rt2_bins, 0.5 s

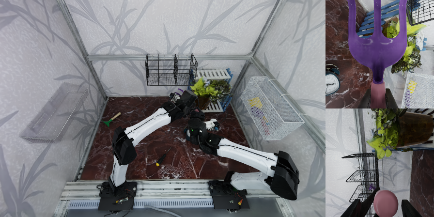R 323 -133 294, 97 -19 -13, -12 5 -99, 57. L 380 -106 290, 70 -43 -57, 32 -53 79, 18. Camera -140 54 874, 65 0 -76, -1 -100 -1

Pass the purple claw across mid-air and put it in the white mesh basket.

0 128 128 128 129 129 129 206 128 128 128 128 128 128 255
